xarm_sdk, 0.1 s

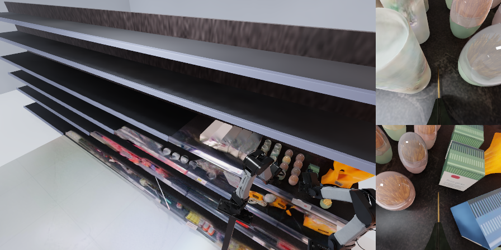R 341 -104 67, 74 -3 -67, 11 -98 17, 0. L 357 103 18, 74 -12 -66, -16 -99 0, 0. Camera -677 205 1094, 71 39 -59, 48 -88 0
right.set_servo_cartesian([341.1, -103.9, 67.2, 165.6, -46.4, 17.1])
right.set_gripper_position(0)
left.set_servo_cartesian([356.8, 102.8, 18.4, -179.6, -48.3, -9.4])
left.set_gripper_position(1)

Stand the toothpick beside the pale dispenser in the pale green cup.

right.set_servo_cartesian([344.8, -102.8, 95.3, 163.5, -50.4, 18.5])
left.set_servo_cartesian([363.7, 95.1, 49.3, -182.9, -53.0, -6.4])
left.set_gripper_position(0)
